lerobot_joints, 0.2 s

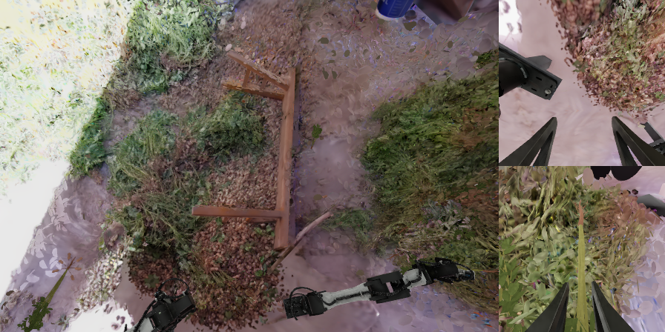R joints -87 148 114 13 5 23, 23 -1065 213, -4 -93 -36, -93 17 -34, 32. L joints -67 69 55 -77 0 -102, 68 201 258, -1 1 -100, 57 -82 -1, 75. Camera 70 -101 1520, 44 -8 -89, -18 -98 0
{"right_j1.pos": -87.2, "right_j2.pos": 148.4, "right_j3.pos": 113.8, "right_j4.pos": 13.3, "right_j5.pos": 5.2, "right_j6.pos": 23.3, "right_grip.pos": 34, "left_j1.pos": -66.9, "left_j2.pos": 68.8, "left_j3.pos": 55.4, "left_j4.pos": -77.3, "left_j5.pos": -0.1, "left_j6.pos": -101.8, "left_grip.pos": 80}

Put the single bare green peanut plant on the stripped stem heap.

{"right_j1.pos": -84.2, "right_j2.pos": 152.7, "right_j3.pos": 120.9, "right_j4.pos": 14.6, "right_j5.pos": 0.5, "right_j6.pos": 20.1, "right_grip.pos": 0, "left_j1.pos": -66.9, "left_j2.pos": 68.8, "left_j3.pos": 55.4, "left_j4.pos": -77.3, "left_j5.pos": -0.1, "left_j6.pos": -101.8, "left_grip.pos": 80}
